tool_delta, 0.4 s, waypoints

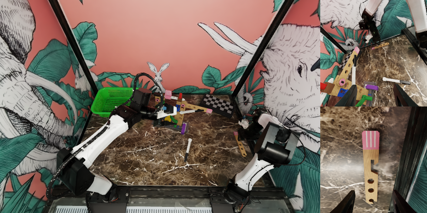R 534 820 419, 4 100 3, 100 -4 1, 56. L 70 548 389, 93 37 7, -7 35 -94, 55. Camera 879, 1 77 64, 100 -1 0

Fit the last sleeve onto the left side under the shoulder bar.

R494496504502497501501 L498500502500500500501
